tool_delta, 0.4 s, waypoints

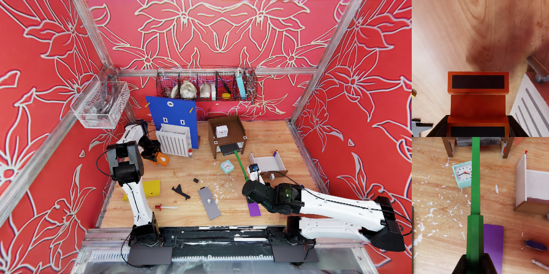R 192 705 325, -14 73 66, 98 -1 22, 16. L -286 780 543, 23 97 3, 20 -8 98, 54. Camera 862, -1 75 66, 100 1 0

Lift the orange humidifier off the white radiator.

R499501500501499501484 L498481517507497496460
